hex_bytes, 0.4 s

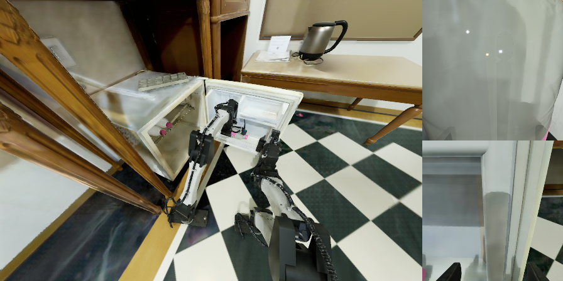R 284 475 417, 46 6 89, 89 0 -46, 55. L 96 577 581, 18 93 31, -47 36 -81, 67. Camera 722, -4 75 66, 100 6 0

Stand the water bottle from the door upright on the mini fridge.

7FC8018028008008006A680080080080D8078034AA
